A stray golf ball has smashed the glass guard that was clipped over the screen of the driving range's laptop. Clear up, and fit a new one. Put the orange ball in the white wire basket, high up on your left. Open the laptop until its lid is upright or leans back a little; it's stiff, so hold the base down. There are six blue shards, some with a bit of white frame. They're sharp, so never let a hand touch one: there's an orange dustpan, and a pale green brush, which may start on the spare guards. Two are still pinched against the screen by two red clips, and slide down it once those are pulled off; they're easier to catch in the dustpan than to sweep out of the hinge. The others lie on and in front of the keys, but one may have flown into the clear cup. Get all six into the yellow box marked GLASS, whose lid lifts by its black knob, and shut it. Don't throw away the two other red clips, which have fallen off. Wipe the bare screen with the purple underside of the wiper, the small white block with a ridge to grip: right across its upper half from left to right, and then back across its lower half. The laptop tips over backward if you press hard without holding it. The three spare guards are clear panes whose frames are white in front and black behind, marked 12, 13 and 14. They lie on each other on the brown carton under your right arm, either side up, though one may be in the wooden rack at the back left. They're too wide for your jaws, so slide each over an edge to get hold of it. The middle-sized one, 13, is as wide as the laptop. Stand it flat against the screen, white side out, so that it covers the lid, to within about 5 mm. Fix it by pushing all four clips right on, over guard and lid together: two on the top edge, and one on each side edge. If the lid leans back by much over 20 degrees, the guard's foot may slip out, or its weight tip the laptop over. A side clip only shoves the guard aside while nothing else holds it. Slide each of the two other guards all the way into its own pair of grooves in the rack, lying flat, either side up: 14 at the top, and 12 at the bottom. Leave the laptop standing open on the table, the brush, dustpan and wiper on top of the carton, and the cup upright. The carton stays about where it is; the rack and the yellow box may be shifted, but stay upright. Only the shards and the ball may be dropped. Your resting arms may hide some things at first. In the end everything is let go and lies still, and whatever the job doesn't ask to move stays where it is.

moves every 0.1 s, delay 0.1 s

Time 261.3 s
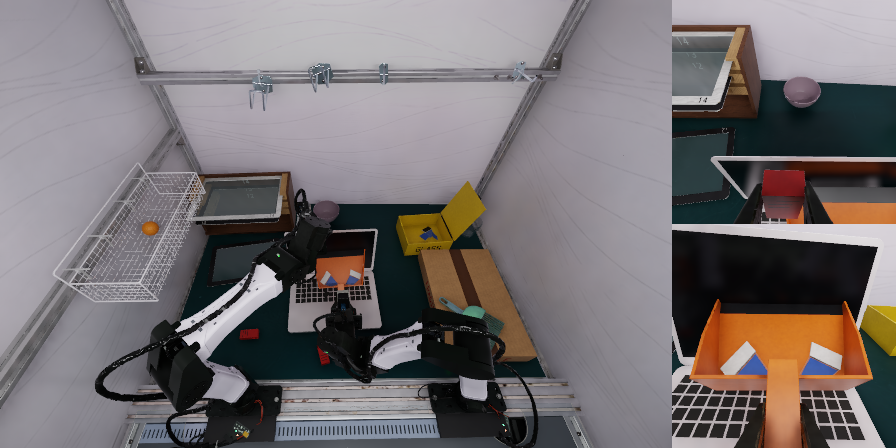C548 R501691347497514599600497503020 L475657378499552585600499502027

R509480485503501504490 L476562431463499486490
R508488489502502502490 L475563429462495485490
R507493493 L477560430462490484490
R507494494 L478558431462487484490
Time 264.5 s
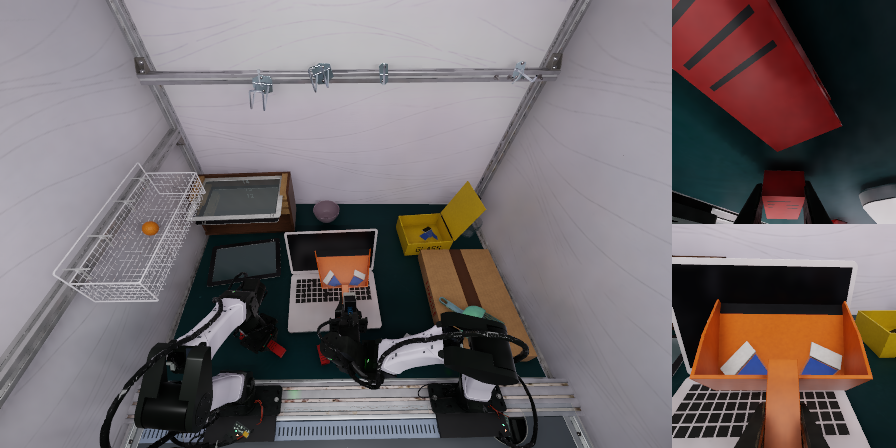C548 R504686343498512599600500502020 L449720319524597491550496586027

L498502493
L498502493
L498502493
L498502493
L498502493
L498502493
R498503500500498498490 L498502493
R496505500499496496490 L498502494
R499504496497492494490 L498502494
R502501493496490493490 L498502494
R510490487495485492490 L498502494
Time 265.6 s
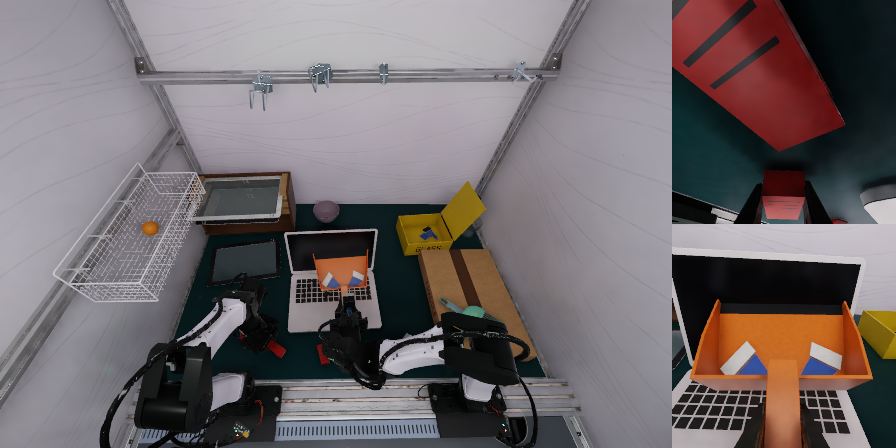C548 R504687342493515599600496508020 L449720319524597491550496586027

R515482482494482491490 L498502494
R520477482493480490490 L498502494
R520477485492480490490 L498502494
R518478488492481490490 L498502494
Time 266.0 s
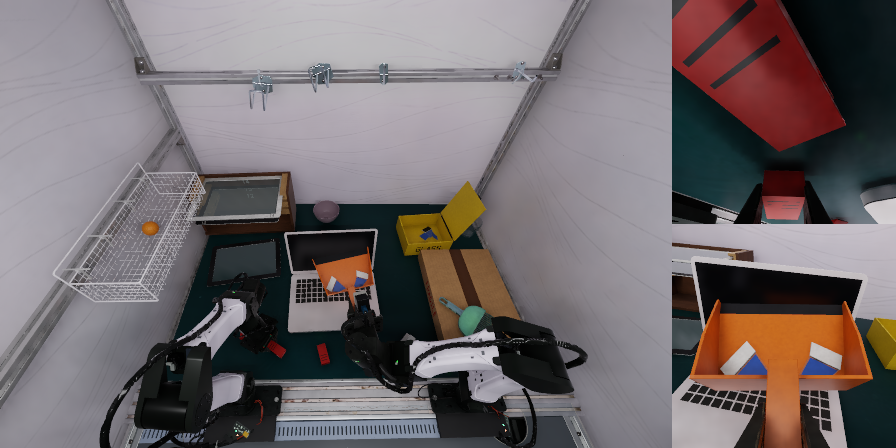C548 R511676337476520595597496525020 L449720319524597491550496586027

R516480491492482490490 L498502494
R511488493493486490490 L498502494
R514487496493487491490 L498502494
R515482497492487493490 L498502494
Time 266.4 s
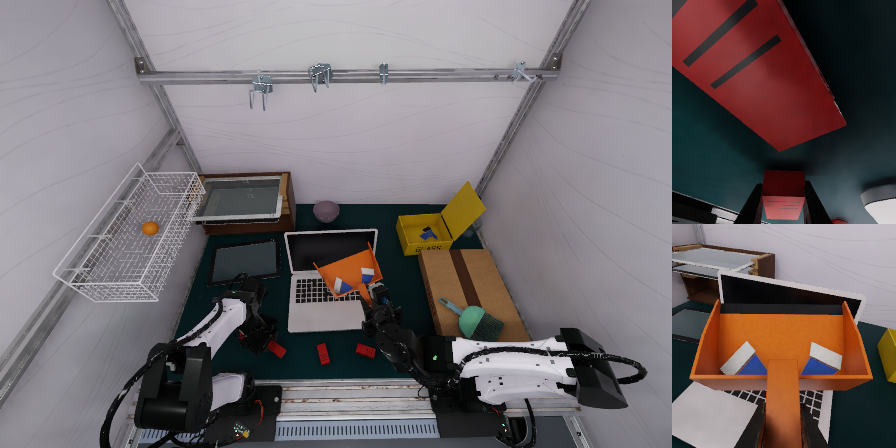C548 R518668333463527589591494540020 L450720319524597491550496586027

R514479499493489497490 L498502494
R516473502494491501490 L497502495
R518475505494492502490 L497502495
R520476507494493502490 L498502495
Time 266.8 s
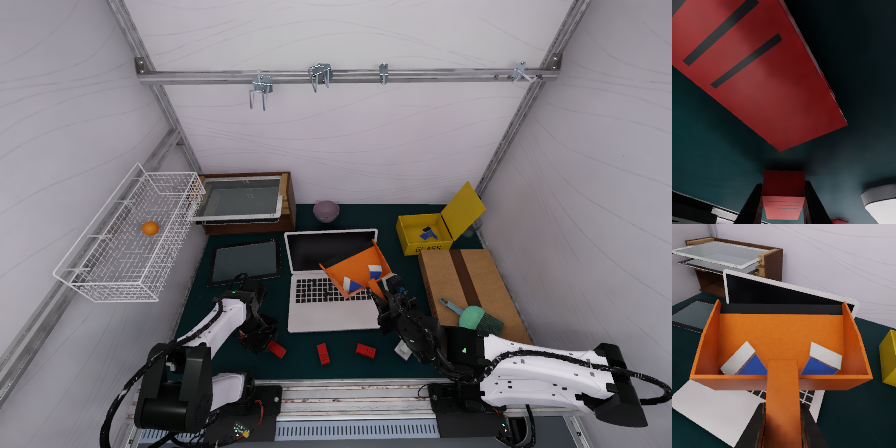C548 R526661334457533584588498547020 L450720319524597491550496586027

R524474510496496504490 L498502495
R524473511497497506490 L498502495
R523476512497499506490 L497502495
R525478515498500506490 L497502495
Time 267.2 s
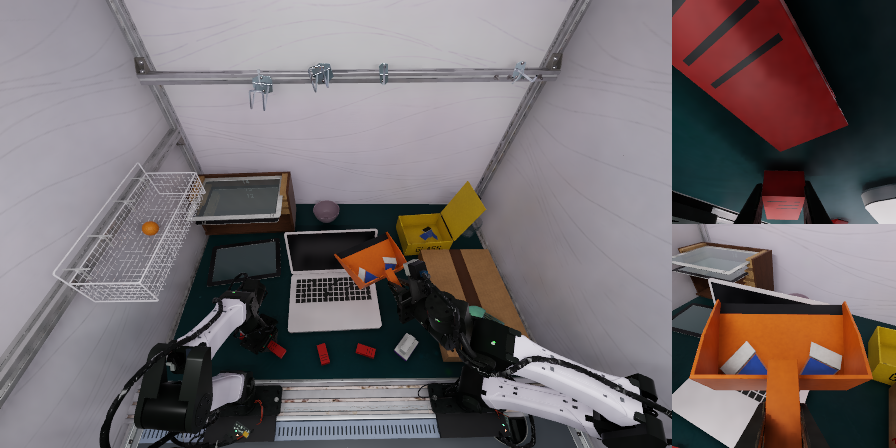C548 R538655339458534584590504543020 L450720319524597491550496586027

R525479517499501506490 L498502495
R521481516500501506490 L498502495
R521483518501501507490 L498502495
R521485520502501507490 L497502495
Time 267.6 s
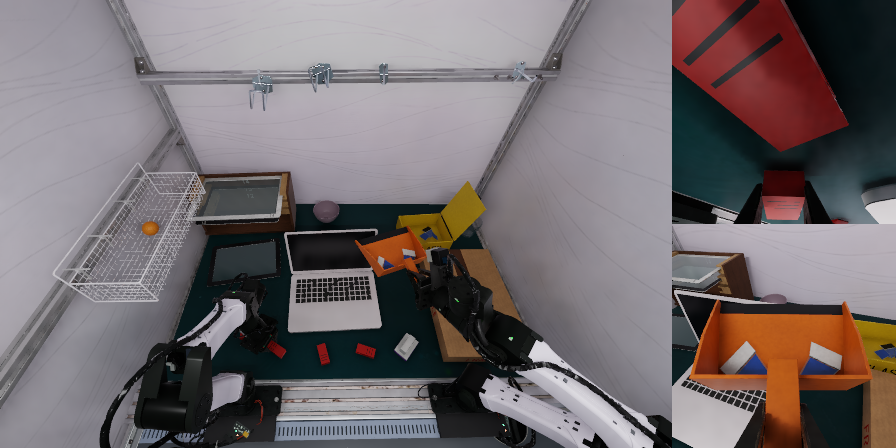C548 R549653345464536586593509535020 L450720319524597491550496586027

R515485517503500506490 L497502495
R517488519504500506490 L498502495
R516491522505499505490 L498502495
R513491521505499505490 L498502495
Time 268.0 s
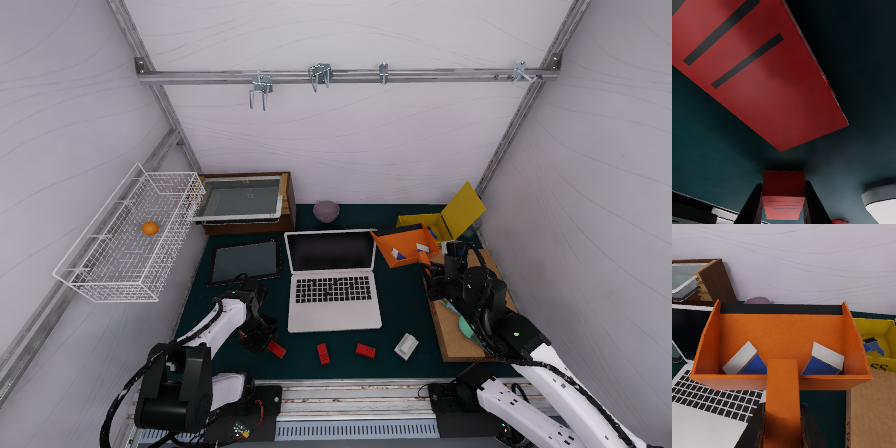C548 R559653351469536588595514528020 L450720319524597491550496586027

R515493524507499504490 L497501495
R515493525509496504490 L497501495
R514493525509496504490 L498501495
R517498527509496503490 L498501495
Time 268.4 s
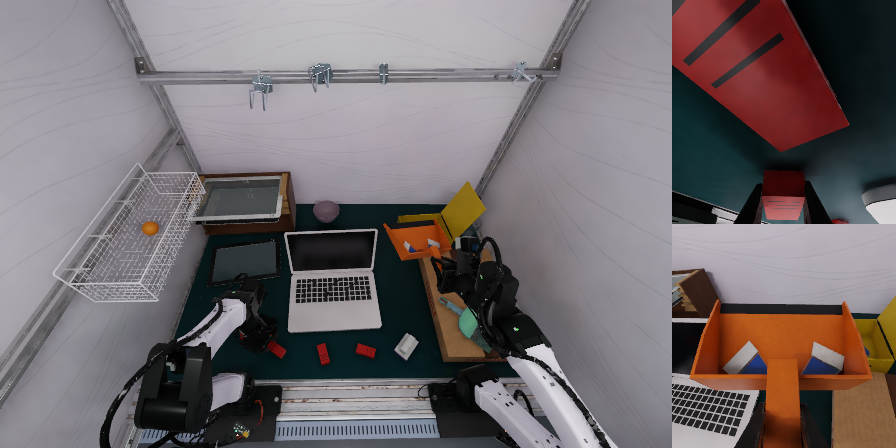C548 R570655357475534591597517520020 L450720319524597491550496586027

R514499527510493502490 L498501495
R514500526511493502490 L497501495
R515506524509493502490 L497501495
R512510521507492503490 L498501495
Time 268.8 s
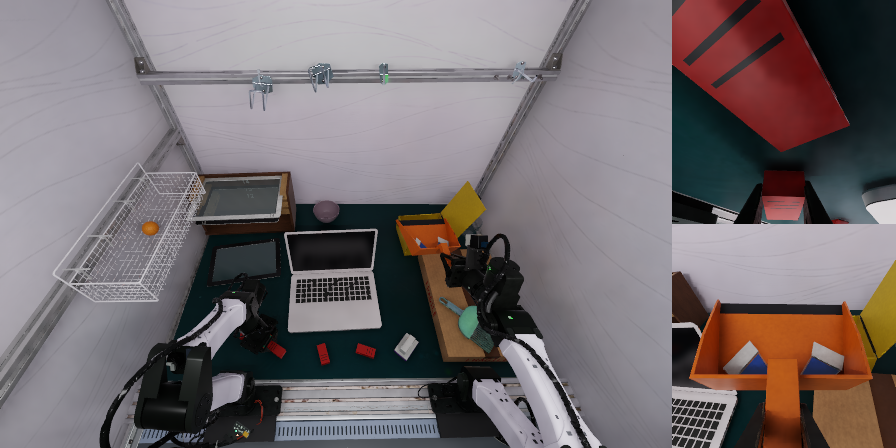C548 R578663364476534591596520518020 L450720319524597491550496586027

R511514518505491503490 L498501495
R507508515506491502490 L498501495
R510505515502492507490 L497501495
R514504516498492511490 L497501495
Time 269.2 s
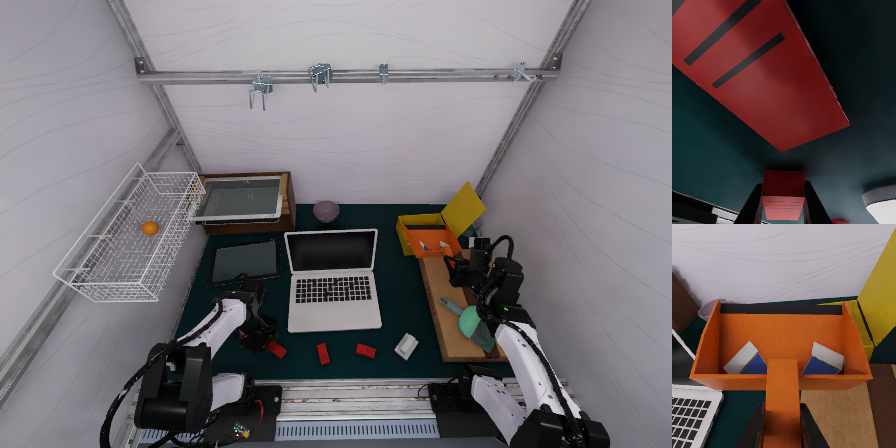C548 R583671367472537589595525519020 L450720319524597491550496586027

R517497517495492515490 L498501495
R519487517495492517490 L498501495
R515476516497491518490 L498501495
R513476514496490519490 L497501495
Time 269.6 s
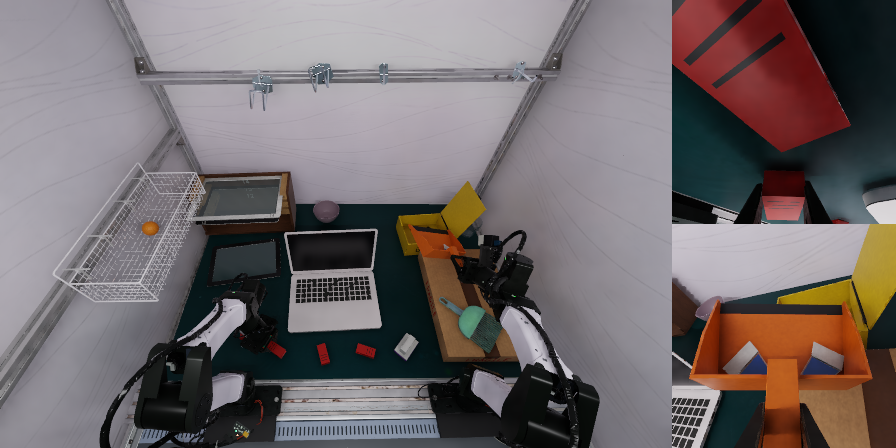C548 R592673372466540585590540516020 L450720319524597491550496586027

R515483514494491519490 L497501495
R518487514493492519490 L498501496
R516494511493495515490 L498501495
R512498508494496511490 L498501495
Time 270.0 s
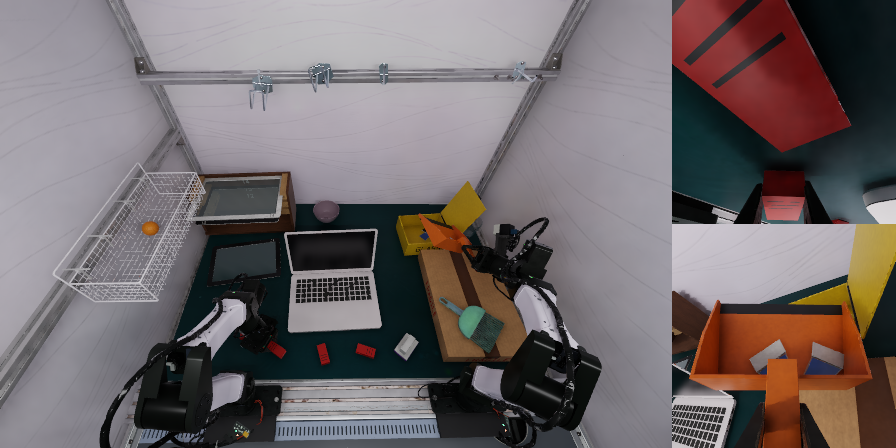C548 R601669377460541582583554513020 L450720319524597491550496586027

R504500505492497505490 L497501496
R499500504490497502490 L497501496
R494496509488497496490 L498501495
R491495513486497493490 L498501495
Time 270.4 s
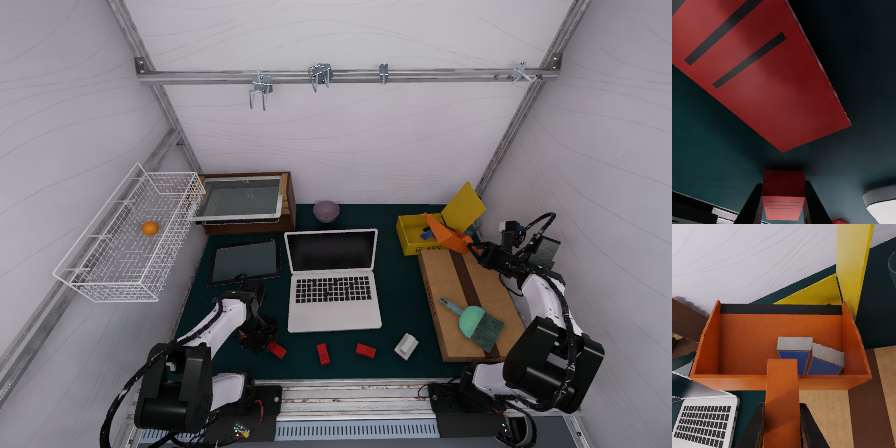C548 R603669378460548578582557507020 L450720319524597491550496586027

R488496516485496491490 L498501496
R490498515484497490490 L497501496
R491501514483497490490 L497501496
R491502513483497490490 L498501496
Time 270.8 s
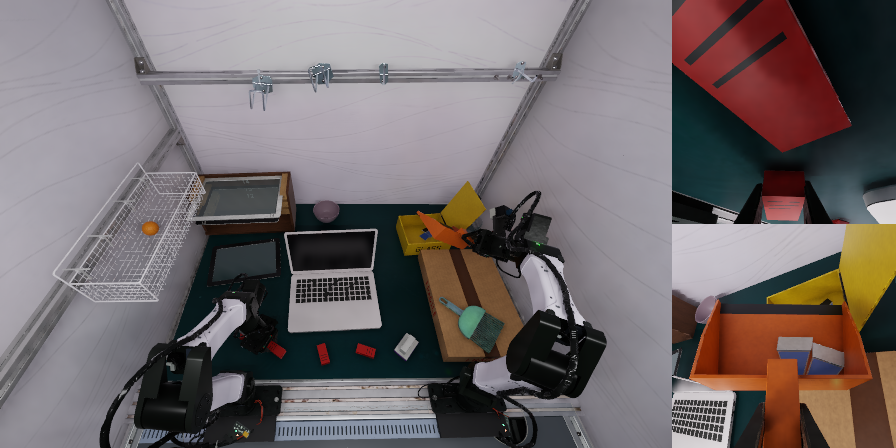C548 R598664384464563569588548502020 L450720319524597491550496586027

R491503512483497491490 L498501496
R491504511484496491490 L498501496
R492504511484496492490 L498501496
R493504510485496492490 L498501496
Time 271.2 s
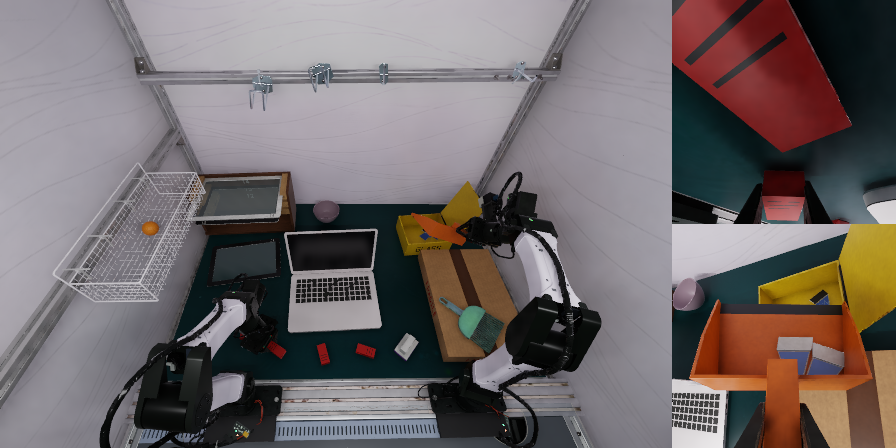C548 R595662389470575559592538499020 L450720319524597491550496586027

R493505509486496493490 L497501496
R493507508487496493490 L497501496
R493507507487496494490 L498501496
R493508507487496495490 L498501496
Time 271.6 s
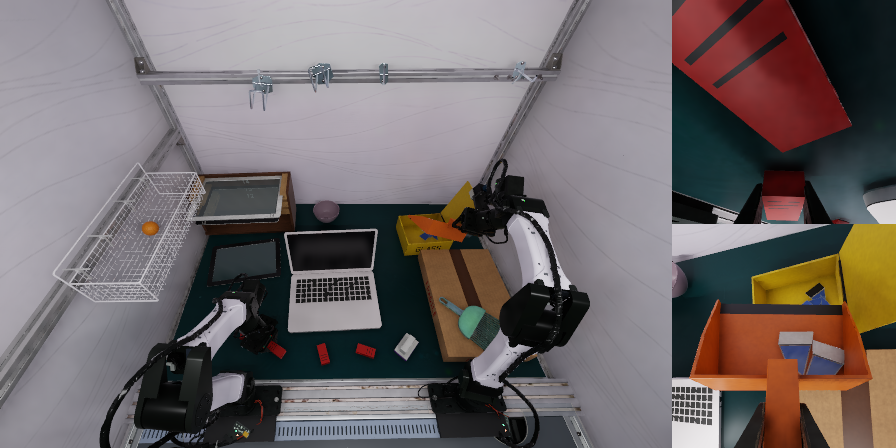C548 R593661392475583549595530498020 L450720319524597491550496586027

R493508506488496495490 L498501496
R493508506489496496490 L497501496
R493508505489496496490 L497501496
R494508505490496497490 L498501496
